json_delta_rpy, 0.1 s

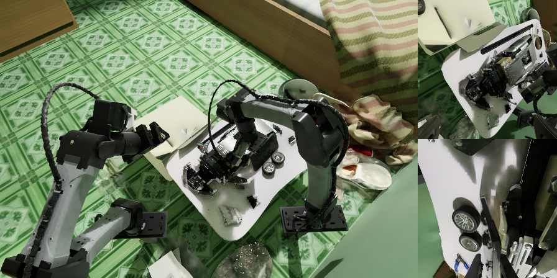R 229 -123 341, -15 -31 -94, 70 64 -32, 21. L 179 199 511, 45 -42 -79, 17 -82 54, 93. Camera -181 34 1121, 52 1 -86, -3 -100 -3

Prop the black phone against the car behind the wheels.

{"right": {"position": {"x": -0.5, "y": 0.0, "z": 9.1}, "rotation": {"roll": 0.6, "pitch": -0.8, "yaw": 0.0}}}
